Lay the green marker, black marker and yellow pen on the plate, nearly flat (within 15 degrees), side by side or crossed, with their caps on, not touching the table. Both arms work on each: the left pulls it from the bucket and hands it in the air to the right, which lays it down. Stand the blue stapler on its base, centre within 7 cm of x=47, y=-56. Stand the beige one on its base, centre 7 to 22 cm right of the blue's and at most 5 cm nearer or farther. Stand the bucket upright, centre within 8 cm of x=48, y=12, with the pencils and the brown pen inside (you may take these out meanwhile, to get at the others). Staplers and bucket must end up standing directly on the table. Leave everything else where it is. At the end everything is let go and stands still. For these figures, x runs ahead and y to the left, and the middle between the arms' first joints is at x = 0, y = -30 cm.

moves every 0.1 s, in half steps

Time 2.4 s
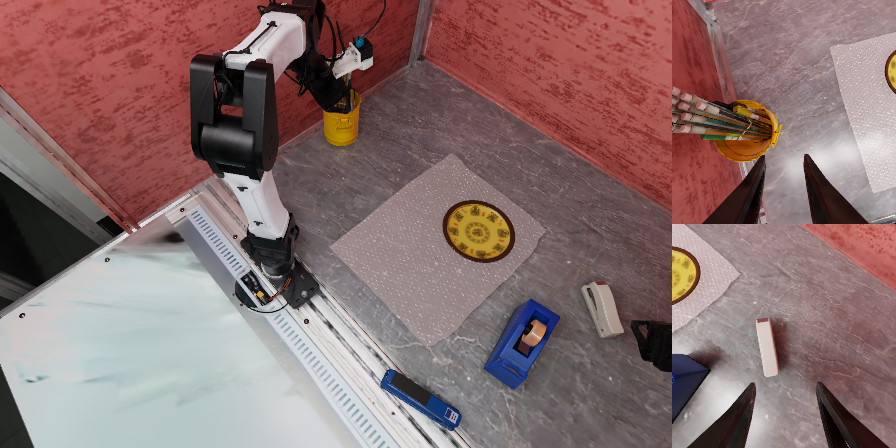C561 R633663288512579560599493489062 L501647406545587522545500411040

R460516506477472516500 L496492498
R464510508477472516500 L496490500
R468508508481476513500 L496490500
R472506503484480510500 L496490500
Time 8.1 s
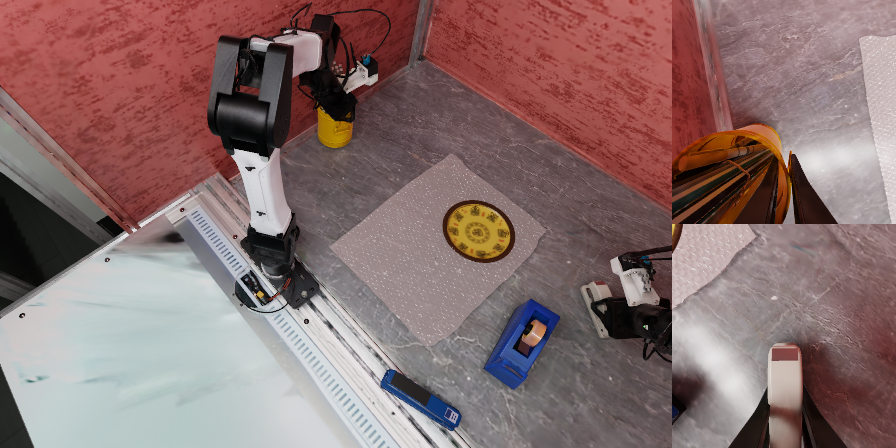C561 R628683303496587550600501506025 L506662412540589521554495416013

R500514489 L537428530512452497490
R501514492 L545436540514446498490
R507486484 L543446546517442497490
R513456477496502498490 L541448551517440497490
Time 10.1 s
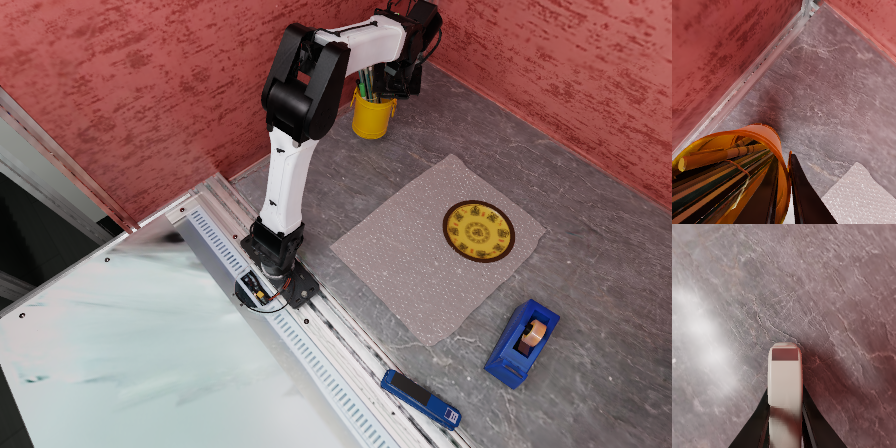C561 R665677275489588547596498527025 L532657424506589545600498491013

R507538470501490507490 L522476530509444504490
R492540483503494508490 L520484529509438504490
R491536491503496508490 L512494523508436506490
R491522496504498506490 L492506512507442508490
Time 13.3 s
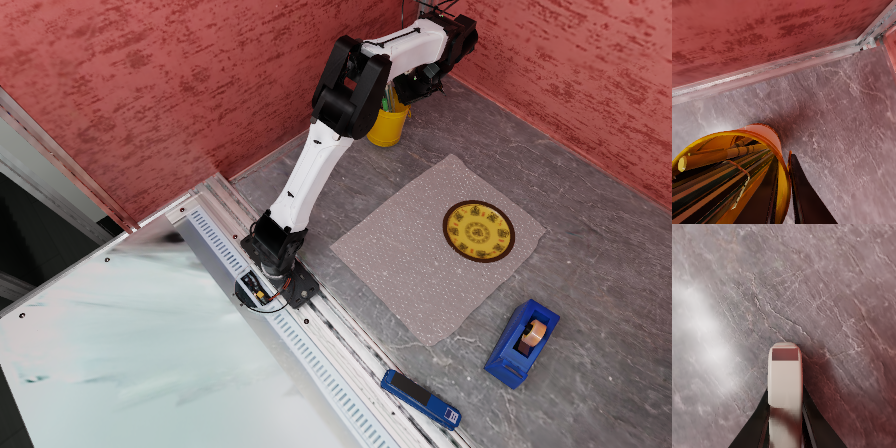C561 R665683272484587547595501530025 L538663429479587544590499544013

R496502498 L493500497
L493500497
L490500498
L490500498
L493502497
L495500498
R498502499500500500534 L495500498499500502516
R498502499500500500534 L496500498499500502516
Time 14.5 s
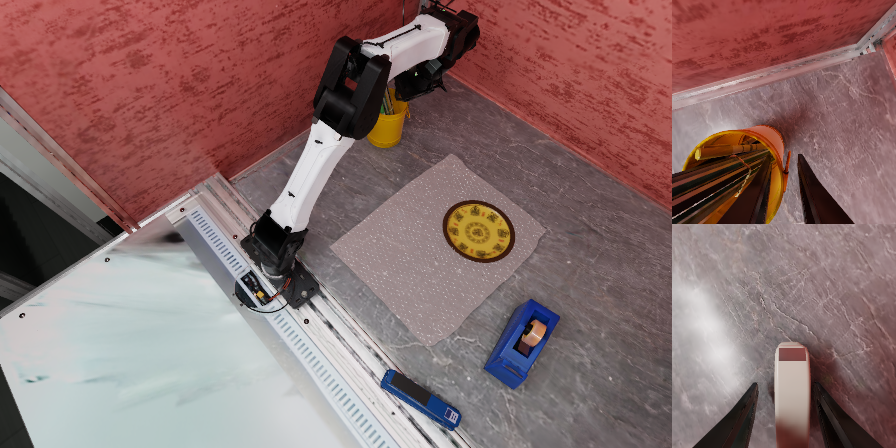C561 R664682272481587546595504530057 L537660429476587544589502545028

R484374493501496494505 L493394438511514490500
R461364489500492491505 L483384407521522483500
R430382484498488490500 L476390397526526477540
R417408485496484489500 L488396420533526471540
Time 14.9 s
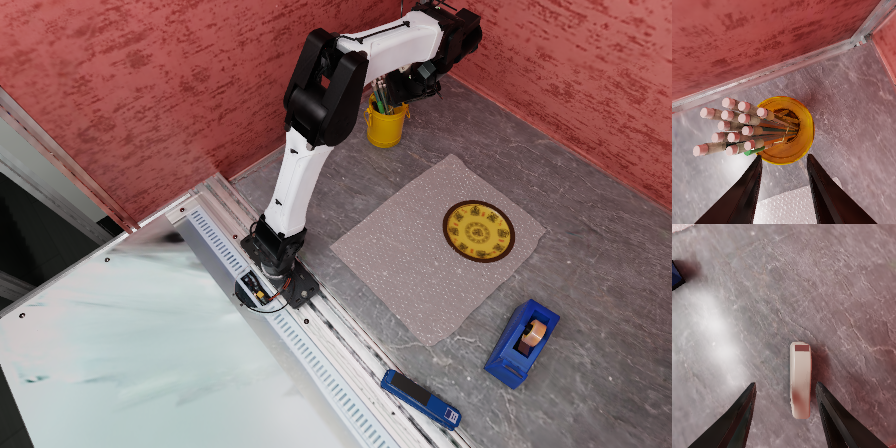C561 R658667270481587546595503532061 L532648413482585549593498536057

R411436484493484490500 L496420441534524469526
R433458492495484491500 L502452461525518478507
R438462492494484489500 L499462464522520479500
R437460489496486485500 L495458467526522477500
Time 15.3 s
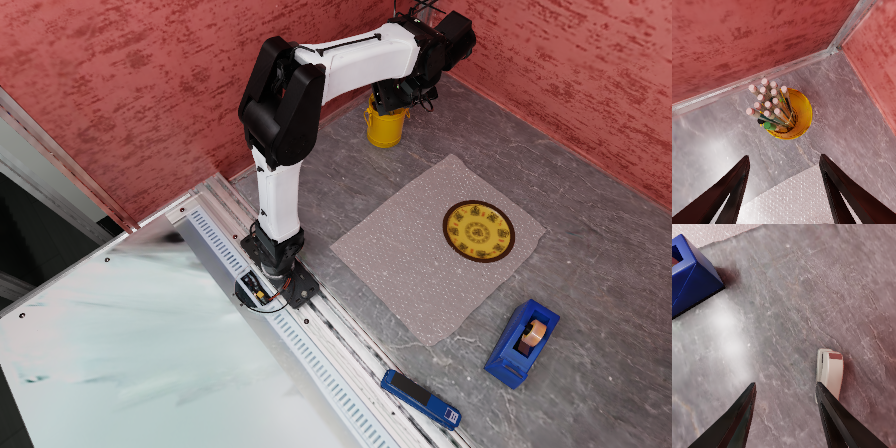C561 R645662268477587543592505538061 L529642404493580559596488527073

R423456485496484485500 L482454457526524477500
R444454492497486483500 L492446470526520477500
R447460491497486481500 L491454500527522475500
R439472485496486485500 L482476525526524477500
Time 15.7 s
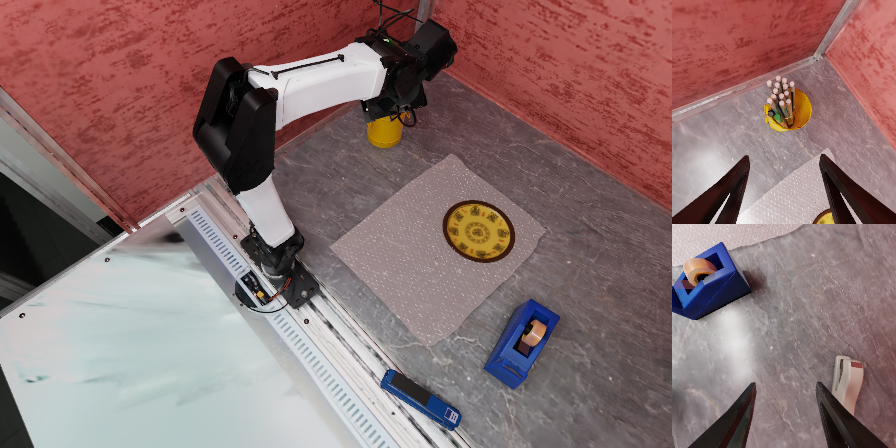C561 R633658266476589540590504544061 L524639399504574567596480517073

R422478478495484487500 L468490536525528478500
R445476486498486484500 L484480535521526477500
R445476486498486484500 L500472539524528476500
R439482484497486483500 L506472545525530474500
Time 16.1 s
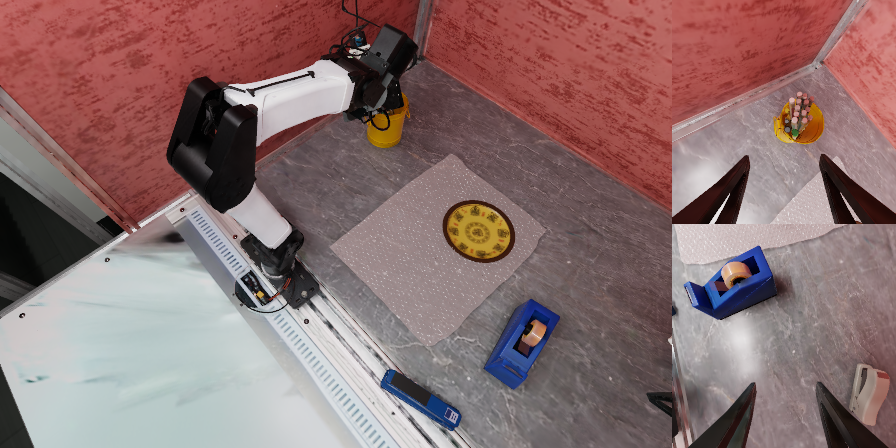C561 R621657264475590537587504549061 L515641405510570571596475510073

R426486480496484485500 L495482550524532476500
R444484483497486483500 L499476541523528478500
R446484482498488484500 L519464526521526479500
R440490482496488485500 L534456511520524480500
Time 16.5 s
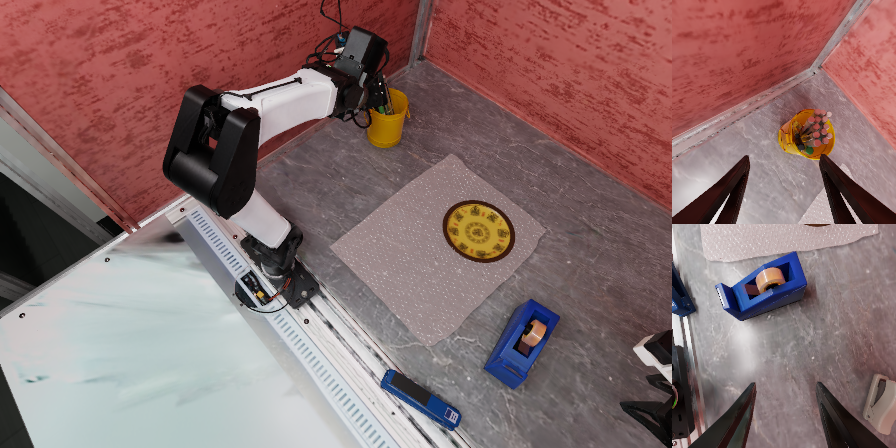C561 R609656261475591534583502555061 L511644410517567573596471504073

R425492477495486487500 L533458504516518483500
R444488483497488488500 L526462501516516485500
R445488482497490488500 L522466499513512486500
R438492481496492489500 L521468498513512486500
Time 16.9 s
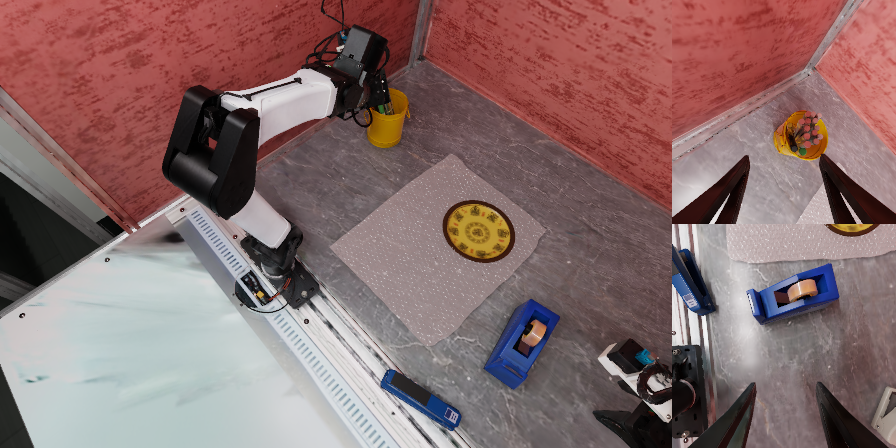C561 R598655259475592531578501562062 L512643411519565573595470501073

R421494475493490490500 L521468498510512487500
R441490480496494489500 L518468499510512487500
R443492481496494489500 L521468498510512487500
R438496481493494490500 L521468498512512488500
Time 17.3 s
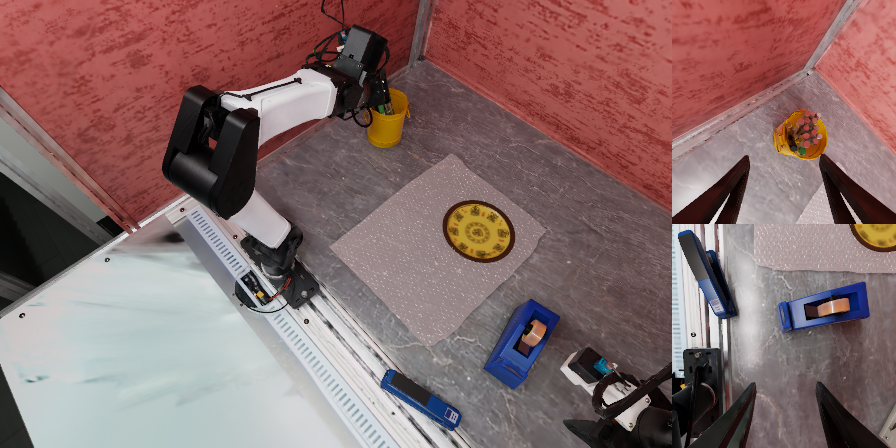C561 R586655256475593527574500568062 L512643411520565573595470501073

R422498478493492490500 L521468498512510488500
R443496481495496491500 L518468499512510488500
R445500486495500491500 L518468499510510487500
R442506493495500491500 L518468499510510487500
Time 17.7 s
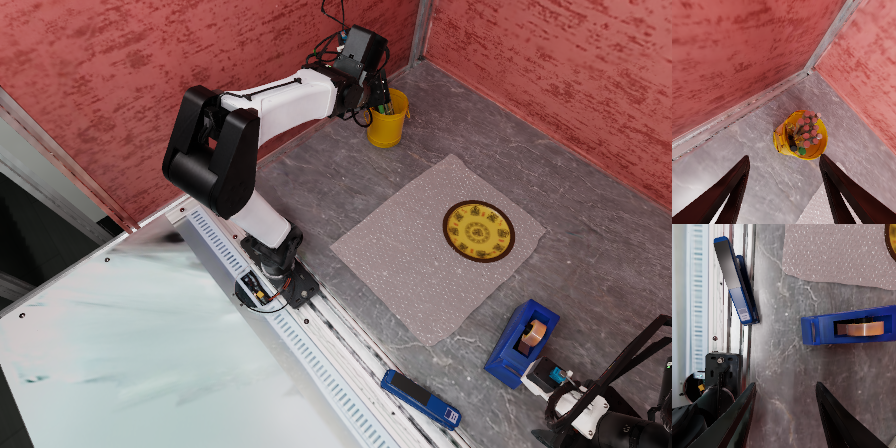C561 R573655253474594522568502573062 L512643411520565573595470501073

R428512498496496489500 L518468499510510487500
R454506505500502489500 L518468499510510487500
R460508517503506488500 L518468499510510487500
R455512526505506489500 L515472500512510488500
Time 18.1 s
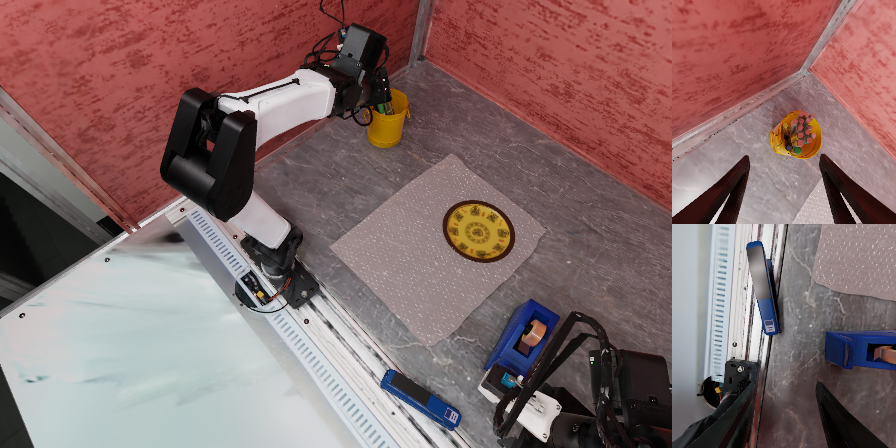C561 R561658251474596514562505578062 L514640411523563574594467498073

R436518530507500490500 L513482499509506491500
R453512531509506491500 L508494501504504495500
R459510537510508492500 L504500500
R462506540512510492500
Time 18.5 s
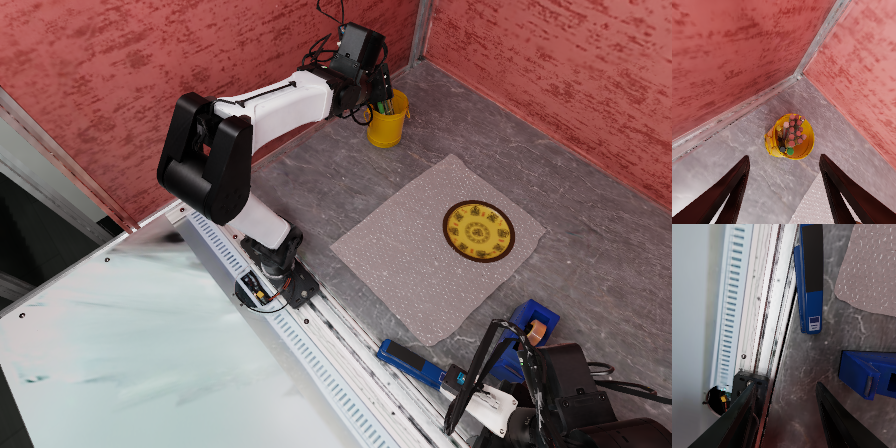C561 R551661251476597510558506581062 L514638411526560575593465496073

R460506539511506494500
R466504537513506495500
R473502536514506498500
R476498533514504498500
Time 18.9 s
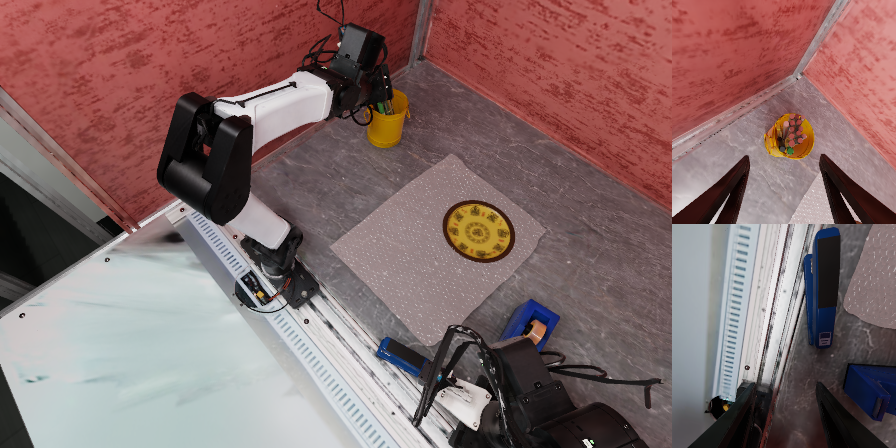C561 R545664253478597508557506582062 L515639411527560575593465495073

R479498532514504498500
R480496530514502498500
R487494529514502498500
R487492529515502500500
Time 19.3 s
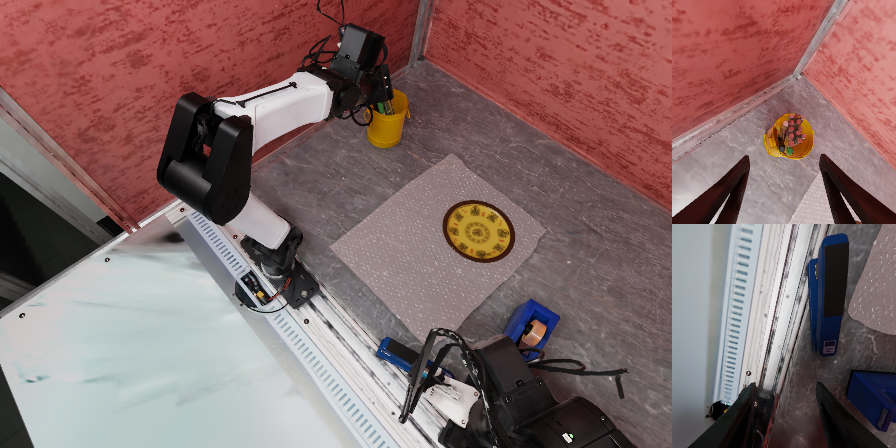C561 R542665253479598507557506582062 L515639411527560575593464495073

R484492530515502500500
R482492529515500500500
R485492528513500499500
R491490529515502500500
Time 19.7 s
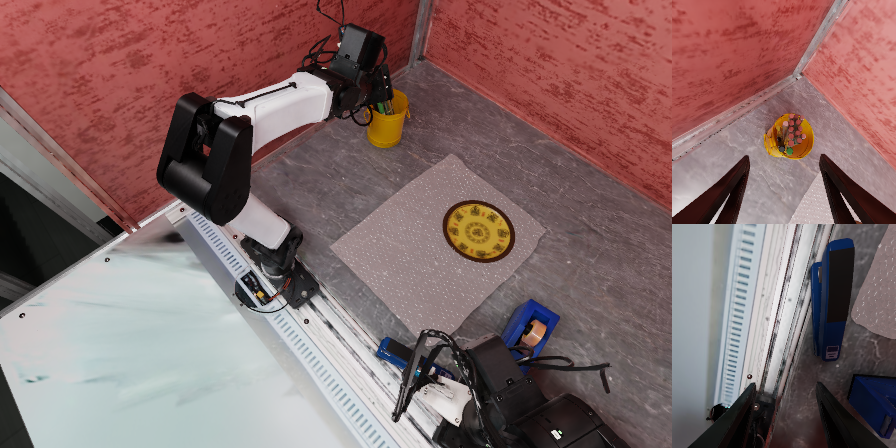C561 R541666254479598507556506582062 L515639411527560575593464495073

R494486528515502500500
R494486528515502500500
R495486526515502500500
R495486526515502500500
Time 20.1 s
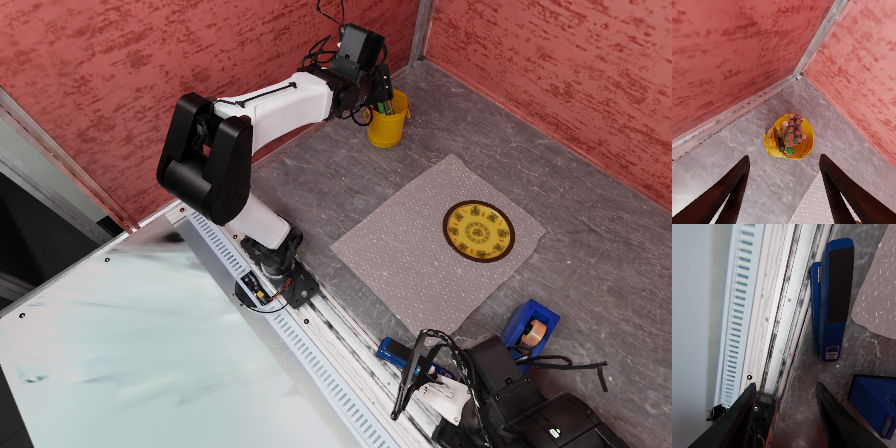C561 R541666254479598507557507582062 L515639411527560575593464495073

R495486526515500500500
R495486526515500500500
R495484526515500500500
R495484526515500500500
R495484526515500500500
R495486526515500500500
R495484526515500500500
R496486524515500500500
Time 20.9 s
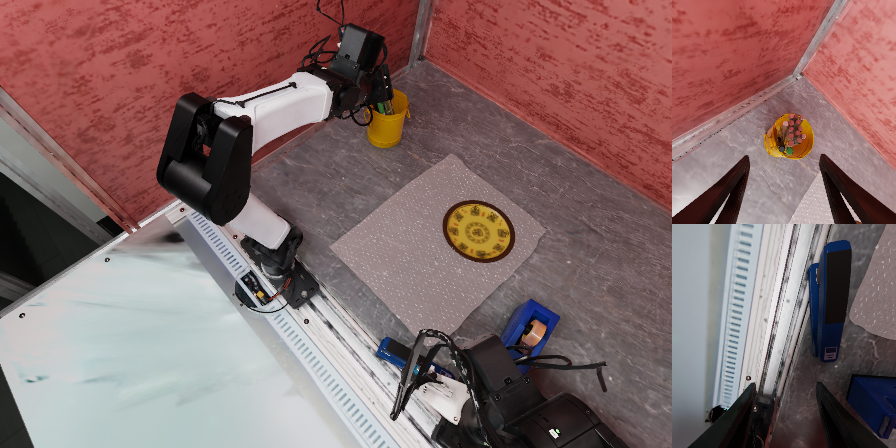C561 R541666254480598508557505582062 L515639411527560575593464495073

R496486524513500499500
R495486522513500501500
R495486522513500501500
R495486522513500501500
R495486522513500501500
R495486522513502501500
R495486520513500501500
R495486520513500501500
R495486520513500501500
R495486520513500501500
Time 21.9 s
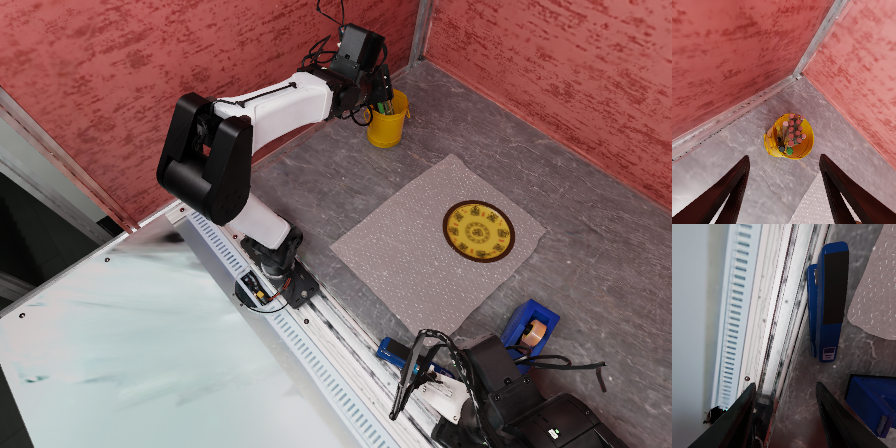C561 R541666255480598509557504582062 L515639411527560575593464495073

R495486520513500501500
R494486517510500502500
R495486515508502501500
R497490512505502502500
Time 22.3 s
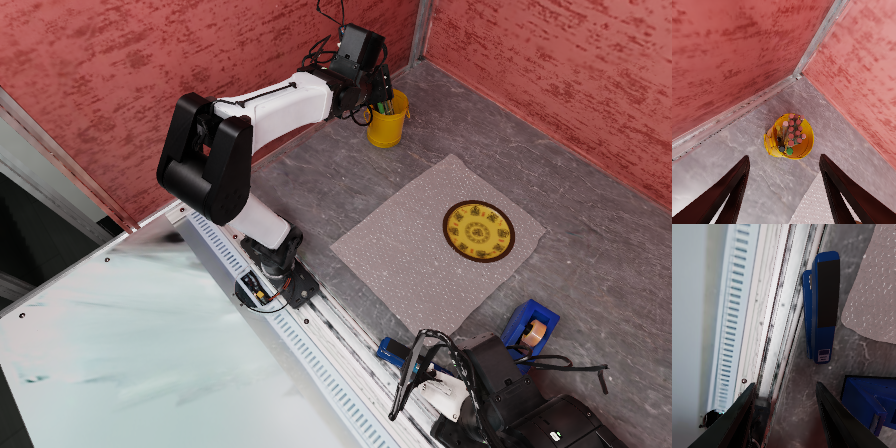C561 R540665256480597511557502582062 L515639411527560575593464495073

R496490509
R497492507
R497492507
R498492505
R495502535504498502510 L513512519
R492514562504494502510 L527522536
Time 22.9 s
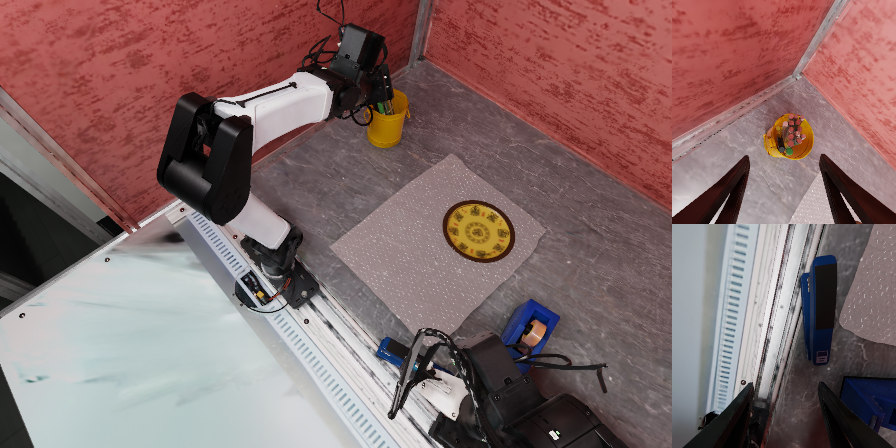C561 R540666258480597512557501582068 L515640411527560575593465495073

R488524585504490502506 L542532554
R489520572505490504500 L538522548
R486514570506488505500 L535510558506498496500
R484512570506488507500 L536504567510498493500
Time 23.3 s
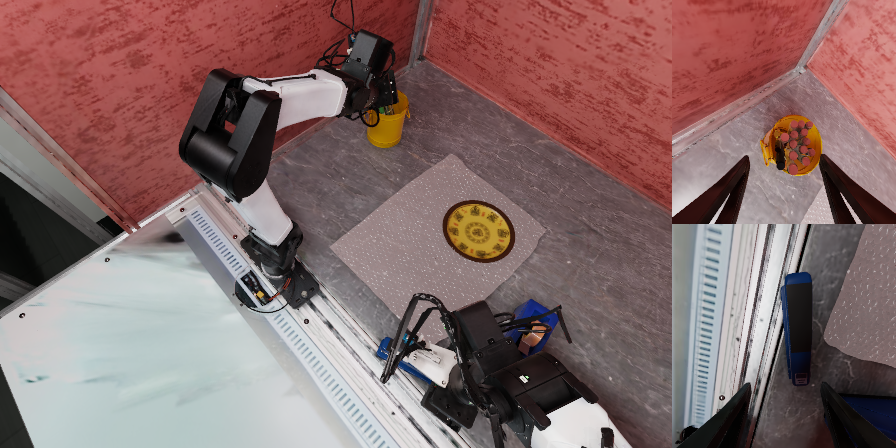C561 R540670268481598511554501584072 L519647417526563573594467496073

R484518559504490506500 L529500557509498495500
R485524537504494506500 L520496539506500496500
R482546520502494505500 L511484525506500496500
R477568516502496505500 L508478521507500494500
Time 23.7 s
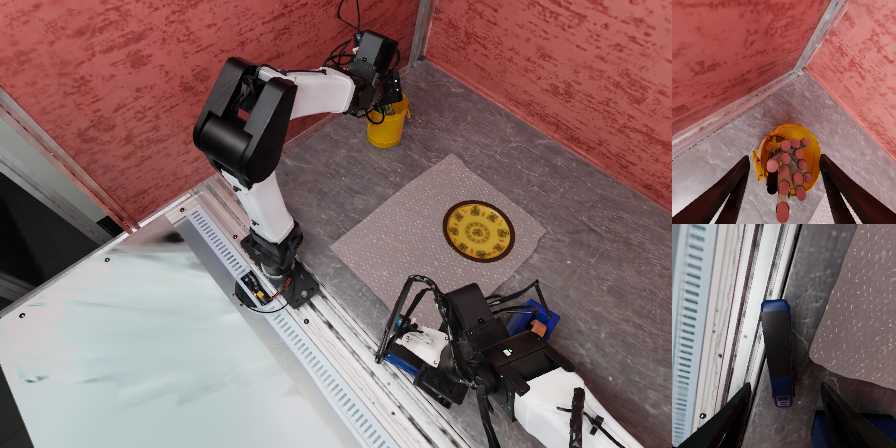C561 R538674275480597514553499585072 L522649420526562574594466495073

R484570506 L507482519506500496500
R487556501 L505486518
R486534507 L505486518
R489524506 L505488518503500497460
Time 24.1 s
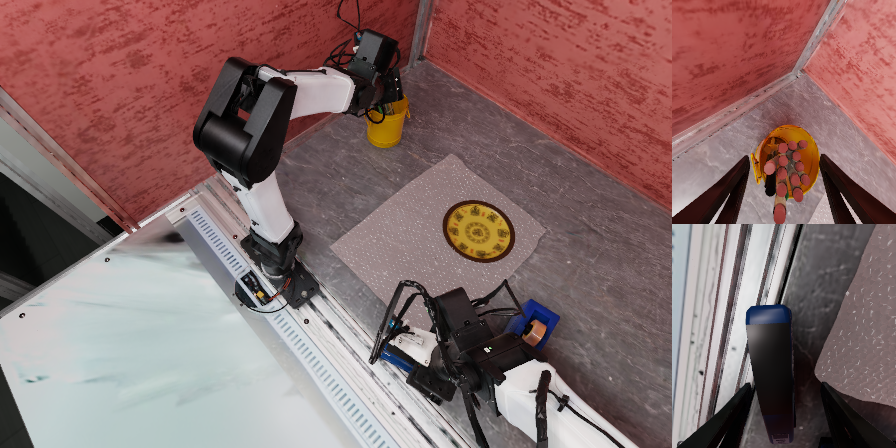C561 R536681277480597514551498586072 L522649421527562574594466495064

R493522497 L504488515503498497460
R496518489495500502500 L504488515503498497470
R499516488493500501500 L504488515503498497490
R499516487493500501500 L504490515503498499493
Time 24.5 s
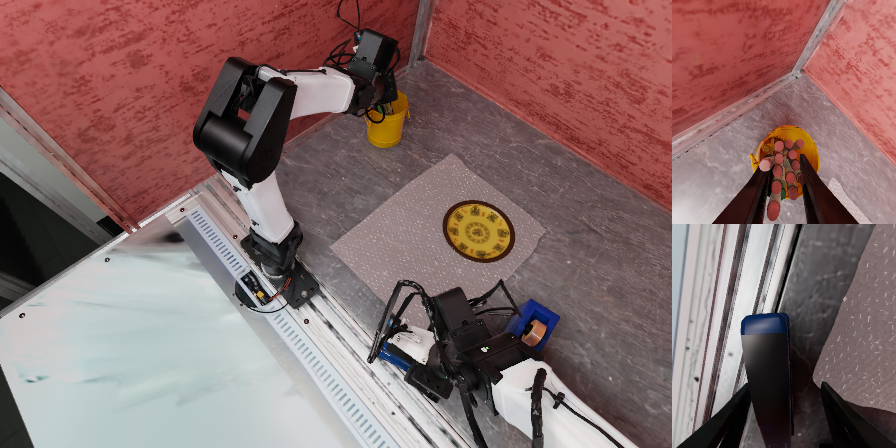C561 R536682278479597515551498586072 L522649421527561574594465495031

R499516487493500501500 L504490515503498499493
R499516487493500501500 L504490515503498499493
R499516487493500501500 L502490514
R500516485493500501500 L502490514
R500516485493500501460 L501492512
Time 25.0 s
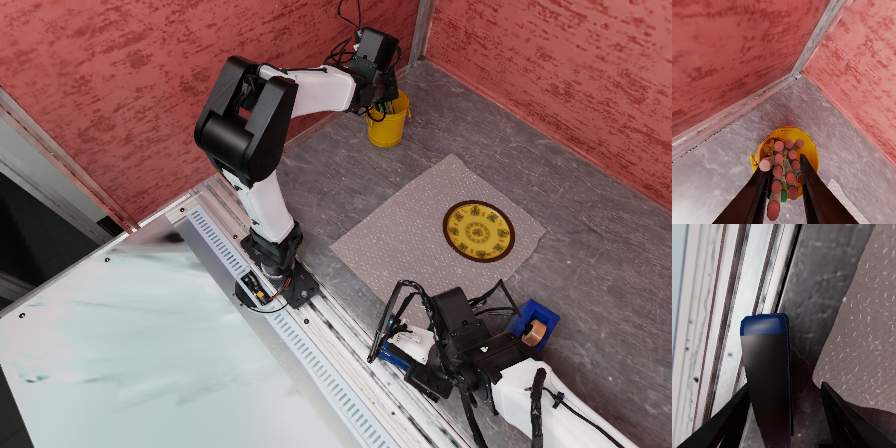C561 R536682278479597515551497586062 L522648422527561575594465495031

R500516485491500500460 L500494509
R500516485491500500460 L500494509
R502516486493502501467 L500494509
R501514487493502501475 L500494509
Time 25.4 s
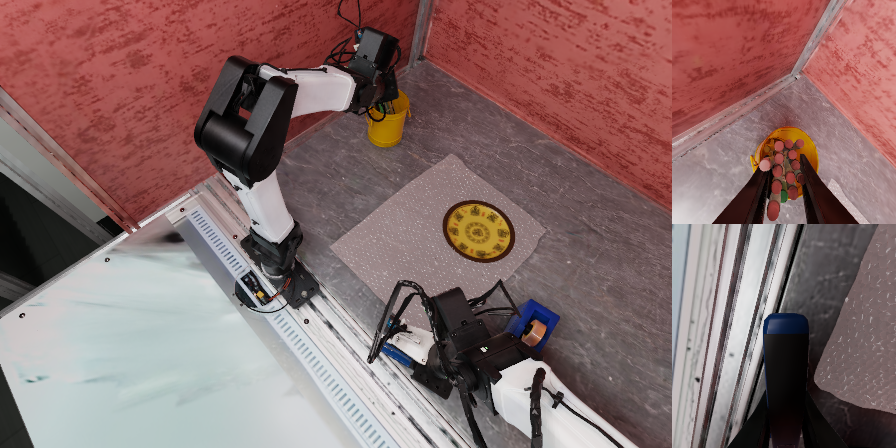C561 R535682277479597515551498586026 L522648422527561575594465495031

R501514487493500501475 L500494509
R501514487493500501475 L500494509
R501514487493500501490 L510474507501498513490
R501514487493500501490 L521454503498500530490
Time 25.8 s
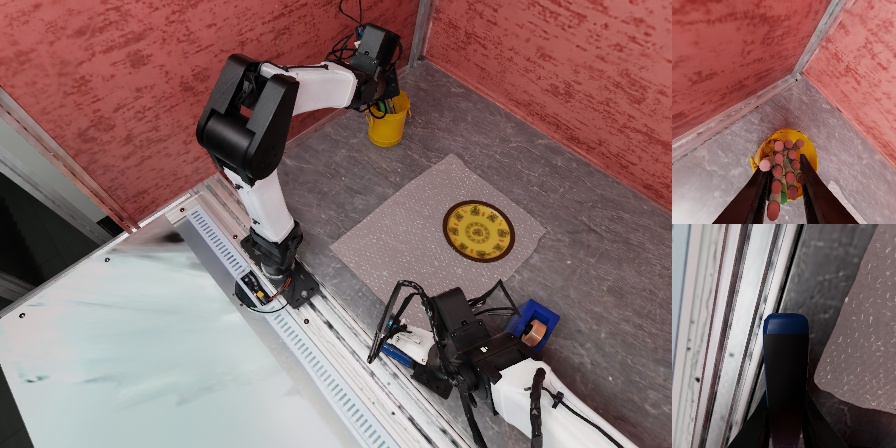C561 R535682277479597515551498586026 L523645423525561575594467495031

R501514487493500501490 L531452503496500544490
R501514487493500501490 L536472494491500553490
R501514487493500501490 L526508490485498561490
R501514487493500501490 L517532488480496568490
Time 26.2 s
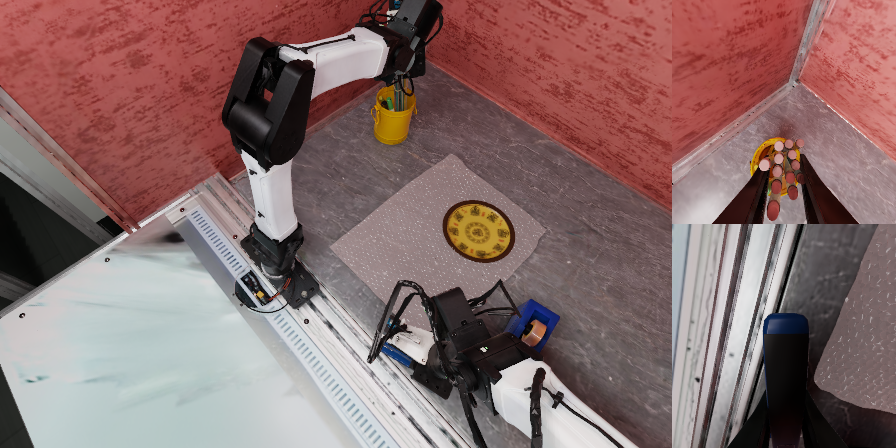C561 R535682277479597515551498586026 L533636426514564575599486494031

R506484483493502501490 L508542488483496567490
R512456479493502501490 L501540487485496563490
R512440479493502501490 L491536485488496556490
R529422474497506501490 L483534484488496547490
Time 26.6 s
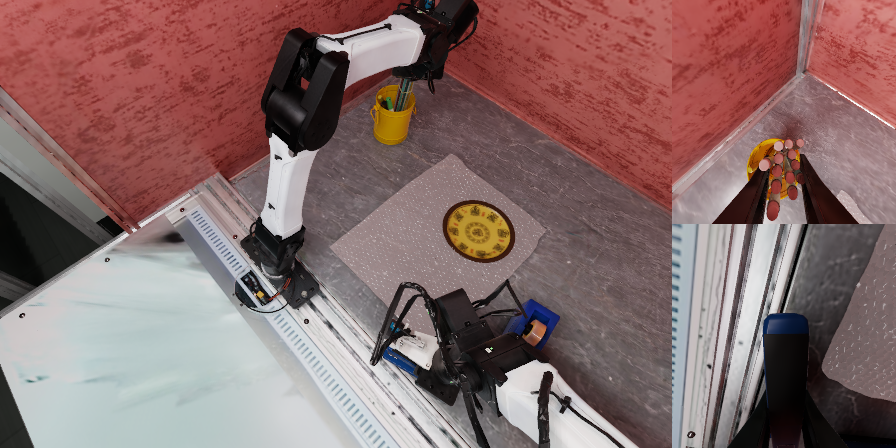C561 R537680273480598509552502585026 L539639428499569573600507494031

R538410478503510503490 L478534481489496539490
R548406476507512503490 L476534480489496534490
R553412469505512502490 L478530481491498529490
R556420464505510502490 L480524482492498523490
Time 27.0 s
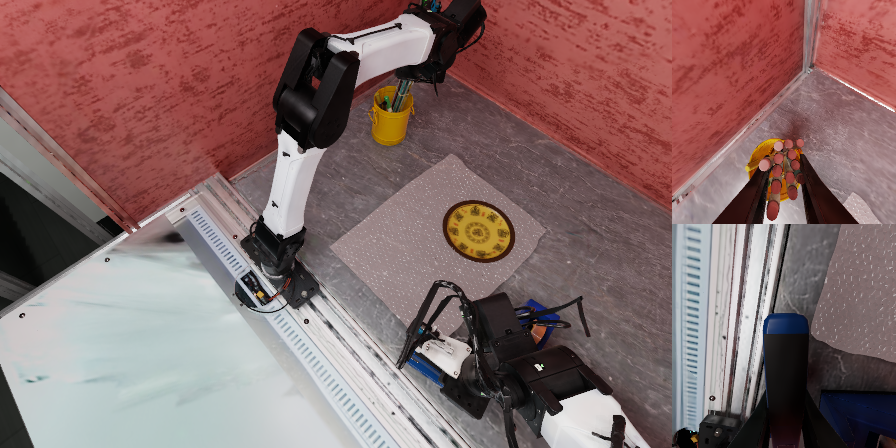C561 R546669269481597512559502581026 L539641428492570571599516495031

R557426460504510502490 L479522484494500519490
R545438468504506502490 L482518485494500517490
R536442473504504502490 L484518486495500515540
R530448478503502503490 L484518486495500515540
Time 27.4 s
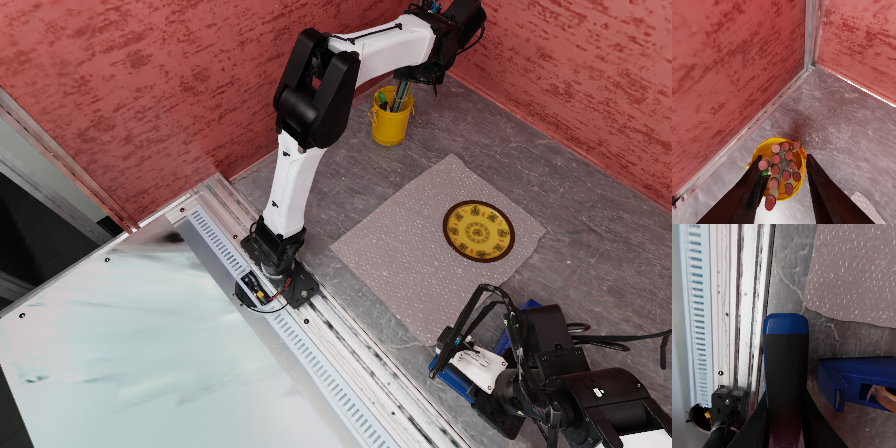C561 R554663263482598512565502576026 L538641427491570571598518495058

R528448482505502502490 L484518486495498515526
R522450486507500503490 L486518487493500515500
R517454488507500503490 L487518485494500513500
R513458491507500503490 L489518486494500513500
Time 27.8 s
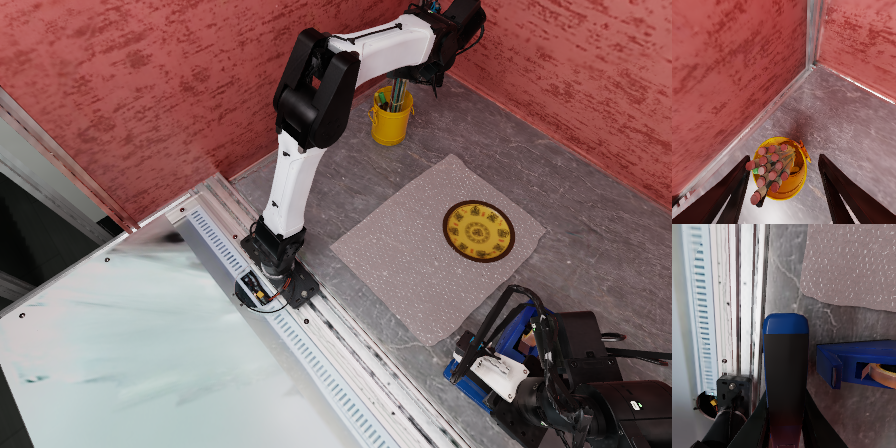C561 R558660260482598512567503574026 L538641427490570571598519495071

R511460494509498504490 L490516489495500511500
R509462495510498502490 L490516489495500511500
R508460497510498502490 L490516489495500511500
R507460499510498502490 L491516487495500511500
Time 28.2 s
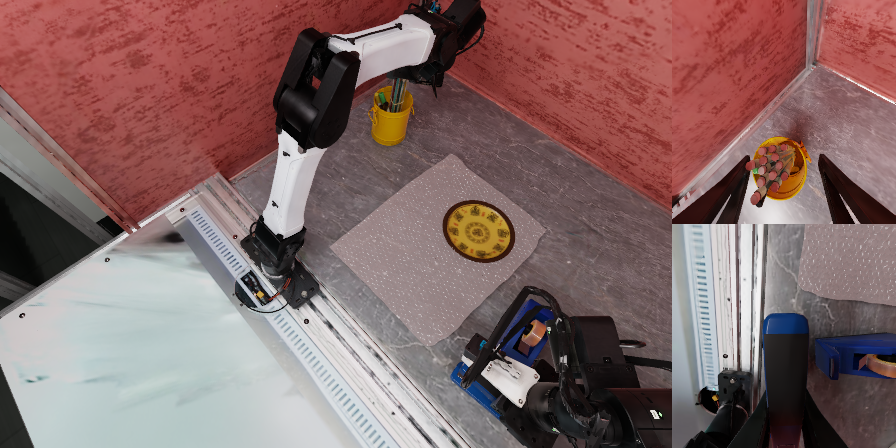C561 R560658259482598512568503574026 L538641427490570571598519495071

R506464501510500502490 L491516487495500511500
R503468503510498502490 L490516489495500511500
R500470504510498502490 L492516490496500509500
R499470506510498502490 L493514490496500509500
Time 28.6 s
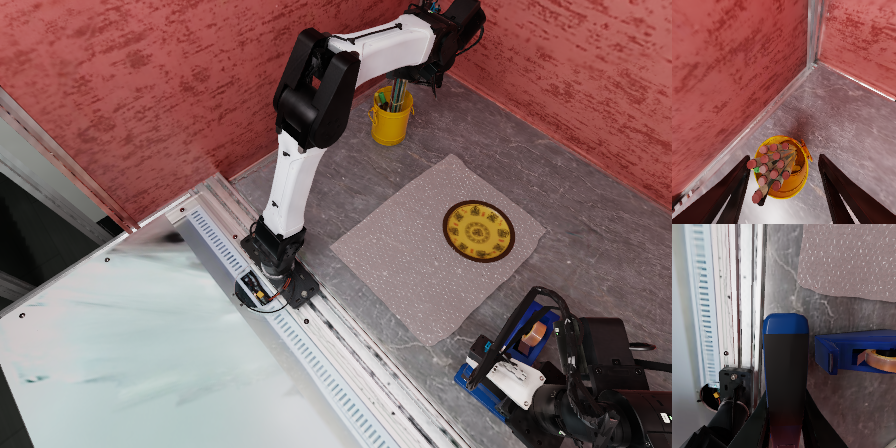C561 R561657258482598512568503573026 L537641427489570570598520495071

R499470508510498502490 L493514490496500509500
R499472508510498502490 L493514490496500509500
R499472508510498502490 L493514490496500509500
R499472508510498502490 L495512491498500510500
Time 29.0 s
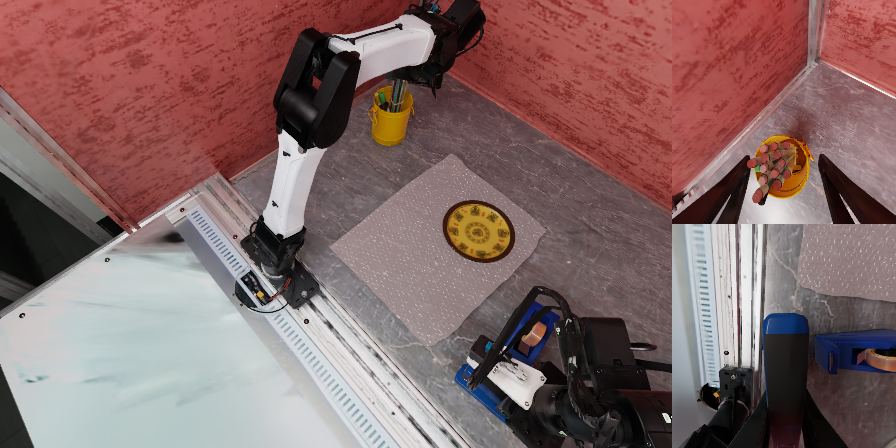C561 R561657258482598512568503573026 L537642426488571570598521495071

R497472507510498502490 L494512493499500508500
R496472509512498503490 L496508494498500505500
R498472510512498503490 L496508494
R498472510510498502490 L496508494
R499472508511498500490 L496508494
R499472508511498500490 L495508496
R499472508511498500490 L496508494
R499472508511498500490 L496508494
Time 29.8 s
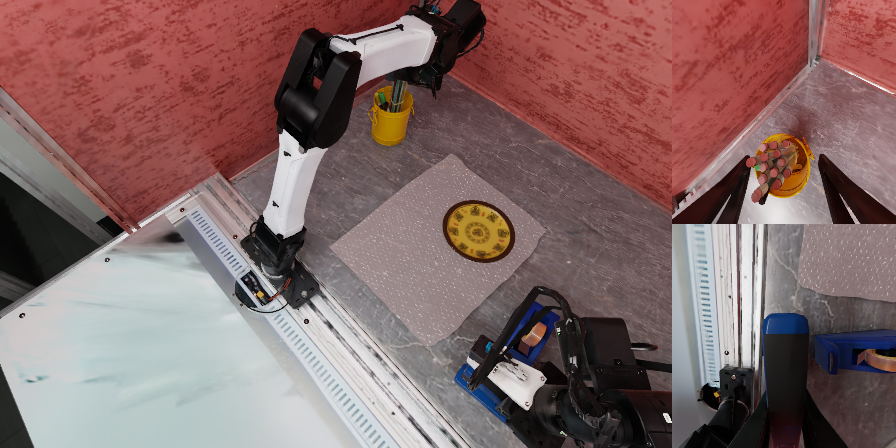C561 R561657258482598512568503573026 L537642426488571570597522495071

R499472508511498500490 L496508494
R499476508510500502490 L496508494
R498482505508500501490 L496508494
R498484505506498501490 L496506494
